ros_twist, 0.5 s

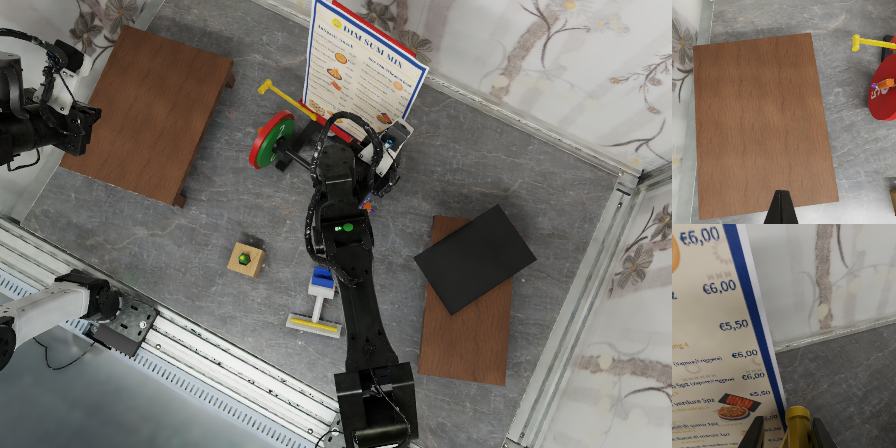R 510 -65 208, 92 -16 -36, -22 -97 -13, 29. L 298 369 294, 57 1 -82, 2 -100 0, 0. Camera 203 -118 1022, 16 9 -98, 46 -89 -1

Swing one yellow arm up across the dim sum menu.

right_twist: {linear: {x: 0.014, y: 0.089, z: -0.001}, angular: {x: -0.46, y: 0.07, z: 0.19}}
right_gripper: {position: 0.022}
left_twist: {linear: {x: 0.000, y: 0.000, z: 0.000}, angular: {x: 0.00, y: 0.00, z: 0.00}}
left_gripper: {position: 0.000}
